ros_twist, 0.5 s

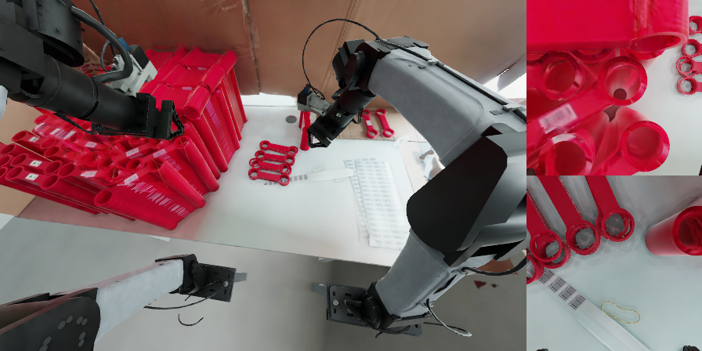R 411 -85 153, 16 27 -95, 82 -57 -3, 74. L 276 274 305, 49 1 -87, -1 -100 -1, 92. Camera 43 2 551, 48 13 -87, 13 -99 -8

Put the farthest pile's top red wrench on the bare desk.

right_twist: {linear: {x: 0.076, y: 0.107, z: -0.073}, angular: {x: 0.12, y: -0.06, z: 0.54}}
right_gripper: {position: 0.071}
left_twist: {linear: {x: 0.000, y: 0.000, z: 0.000}, angular: {x: 0.00, y: 0.00, z: 0.00}}
left_gripper: {position: 0.092}
